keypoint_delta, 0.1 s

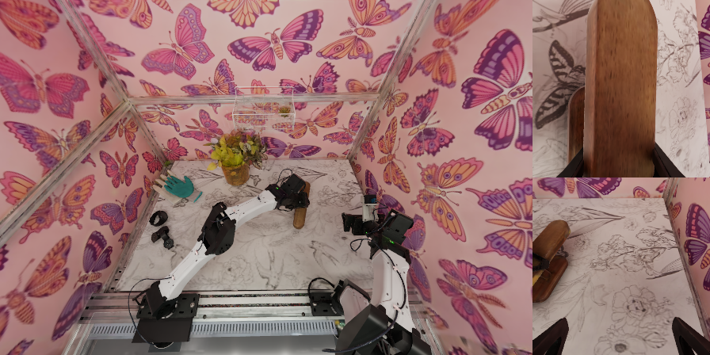R 351 639 328, -2 59 80, 100 2 1, 95. L 171 732 444, 59 76 28, 81 -55 -21, 50. Camera 798, -1 77 64, 100 1 0

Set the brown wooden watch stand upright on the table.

R500499500500501500500500501 L503502494468524500537477484
